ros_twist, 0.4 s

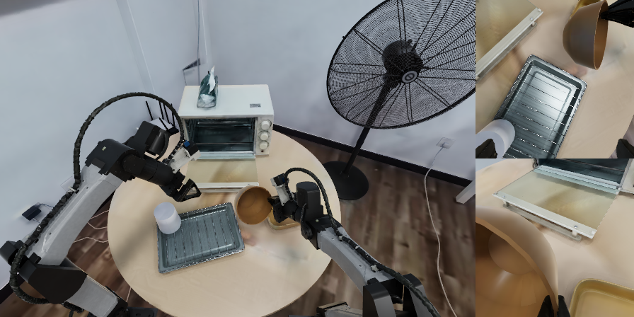R 350 -153 182, 66 55 -50, 59 -80 -9, 5. L 291 104 328, 30 -49 -82, -71 -69 15, 92. Camera -122 -64 873, 70 4 -72, 5 -100 -1

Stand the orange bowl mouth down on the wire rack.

right_twist: {linear: {x: -0.010, y: 0.087, z: 0.003}, angular: {x: 0.08, y: -0.55, z: 0.27}}
right_gripper: {position: 0.000}
left_twist: {linear: {x: 0.004, y: -0.067, z: -0.033}, angular: {x: -0.04, y: 0.05, z: -0.24}}
left_gripper: {position: 0.093}
